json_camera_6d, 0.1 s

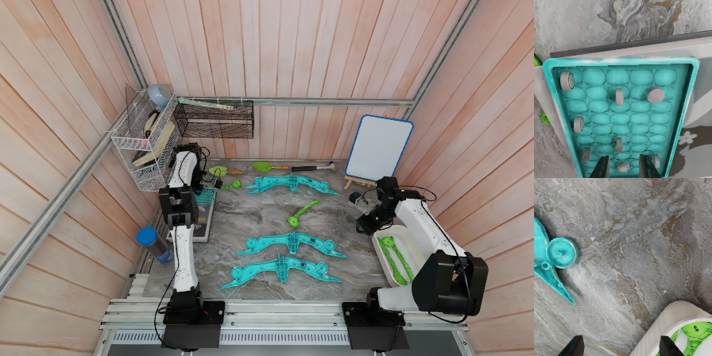R 368 184 824, -12 51 85, 82 -43 37, 50. L -314 62 999, -8 67 74, -11 73 -67, 20. Camera 886, 1 -65 -76
{"right": {"position": [0.368, 0.184, 0.824], "rotation": [-0.554, -0.746, 0.370, 0.824, -0.427, 0.372], "gripper": 0.050}, "left": {"position": [-0.314, 0.062, 0.999], "rotation": [0.991, 0.136, -0.011, -0.108, 0.731, -0.674], "gripper": 0.020}}

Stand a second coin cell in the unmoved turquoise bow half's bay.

{"right": {"position": [0.367, 0.184, 0.823], "rotation": [-0.553, -0.746, 0.370, 0.824, -0.427, 0.372], "gripper": 0.050}, "left": {"position": [-0.314, 0.059, 0.999], "rotation": [0.990, 0.142, -0.012, -0.115, 0.747, -0.655], "gripper": 0.021}}
